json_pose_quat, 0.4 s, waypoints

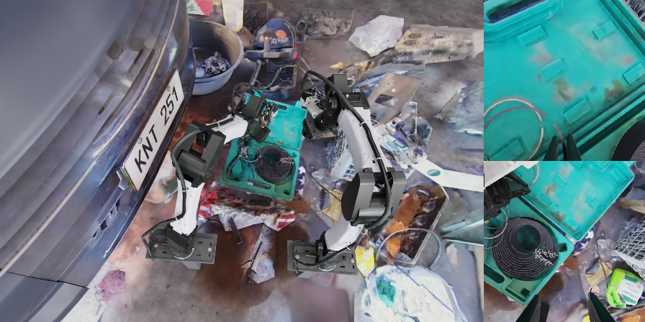R 371 -160 523, 32 21 -92, 50 -86 -2, 39. L 459 -6 375, 45 -34 -82, -65 -76 -4, 6. Camera -186 33 1276, 49 3 -87, 8 -100 1
{"right": {"position": [0.371, -0.160, 0.523], "rotation": [0.063, -0.947, -0.254, -0.186], "gripper": 0.039}, "left": {"position": [0.459, -0.006, 0.375], "rotation": [0.084, 0.893, -0.338, 0.285], "gripper": 0.006}}

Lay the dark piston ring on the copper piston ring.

{"right": {"position": [0.365, -0.159, 0.518], "rotation": [0.054, -0.950, -0.254, -0.173], "gripper": 0.040}, "left": {"position": [0.484, -0.003, 0.383], "rotation": [0.047, 0.907, -0.281, 0.311], "gripper": 0.000}}
